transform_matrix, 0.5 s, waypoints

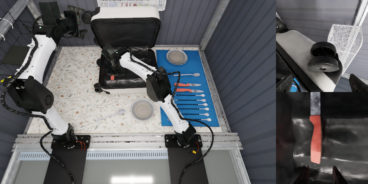R 400 86 87, 28 22 -93, 7 -97 -21, 39. L 511 212 382, 85 -41 -33, 32 -11 94, 93. Camera -179 -47 827, 52 -1 -86, -1 -100 1
right matrix: 0.957 0.069 0.281 0.400 0.005 -0.975 0.222 0.086 0.289 -0.212 -0.934 0.087; gripper: 0.039
left matrix: 0.426 0.320 0.847 0.511 0.904 -0.106 -0.414 0.212 -0.042 0.942 -0.334 0.382; gripper: 0.093

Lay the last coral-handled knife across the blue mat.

right matrix: 0.945 0.091 0.314 0.404 0.007 -0.966 0.258 0.100 0.327 -0.242 -0.914 0.090
left matrix: 0.426 0.318 0.847 0.511 0.904 -0.106 -0.414 0.212 -0.042 0.942 -0.332 0.382
